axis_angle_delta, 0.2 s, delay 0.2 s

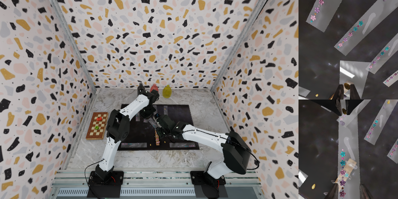R 270 -20 98, 46 32 -83, 57 -82 0, 31. L 367 58 95, 3 -2 -100, 64 -77 3, 9. Camera -122 60 878, 65 -1 -76, 0 -100 1

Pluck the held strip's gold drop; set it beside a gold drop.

right position: -0.1 -0.3 0.1; rotation: 0.38 -0.41 0.83 0.5; gripper: 2.0
left position: -0.1 0.0 2.0; rotation: -0.61 -0.78 -0.11 2.5; gripper: 0.1
